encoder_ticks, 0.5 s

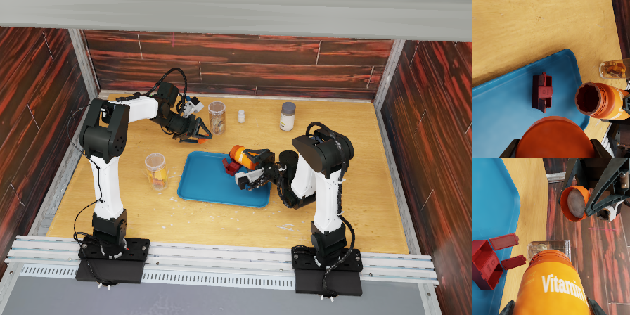R joints 30 104 16 80 -19 -87, 302 -69 113, 65 75 -15, 17 5 98, 54. L joints -16 106 73 -31 46 -9, 367 77 137, 10 -78 -62, -35 -61 71, 53. Camera -606 -72 1093, 68 3 -73, 5 -100 1
2386,3227,2225,2953,1833,1058,54,1863,3252,2884,1693,2570,1942,53

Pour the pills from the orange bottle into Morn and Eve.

2405,3297,2224,2987,1850,1040,43,1791,3263,2921,1608,2430,2171,42
